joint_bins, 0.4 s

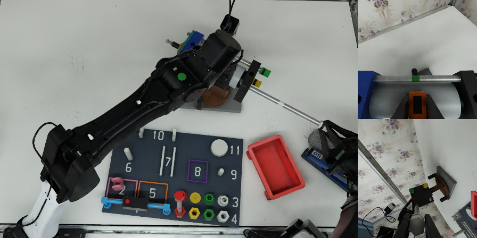R joints -49 54 29 -21 -65 67, 252 -364 185, 88 38 -28, -38 22 -90, 18. L joints -49 128 123 -40 -15 -15, 418 -125 205, 64 -36 -68, -48 -88 1, 20. Camera -23 -23 990, 34 0 -94, 1 -100 1

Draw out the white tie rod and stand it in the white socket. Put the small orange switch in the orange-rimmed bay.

124 142 149 87 131 112 1 128 128 128 128 128 128 0
